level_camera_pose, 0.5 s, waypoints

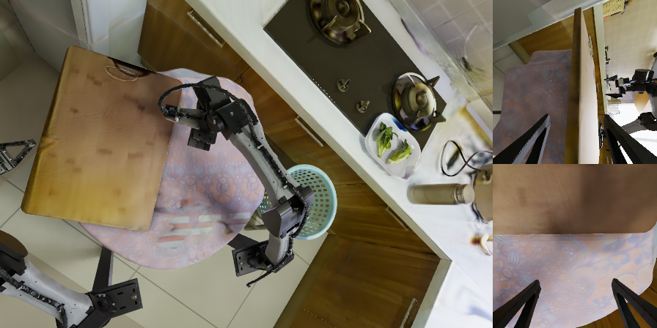R 205 885 157, -13 99 5, 21 -2 98, 93. L -213 943 91, 78 25 57, 33 -94 -4, 71. Camera 969, 38 92 5, 93 -38 0
R551721289487599505521498598093 L447736273578525557533406496071

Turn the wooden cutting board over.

R553721289489599506521497598093 L459739282579526556534406495070
